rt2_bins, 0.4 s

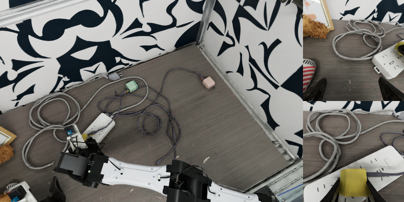R 473 134 58, 78 3 -63, 4 -100 0, 42. L 386 307 64, 90 -9 -42, -6 -99 10, 95. Camera 164 -9 776, 43 -20 -88, -45 -89 -1

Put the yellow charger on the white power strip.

0 128 128 122 127 128 127 255 128 128 128 128 128 128 0
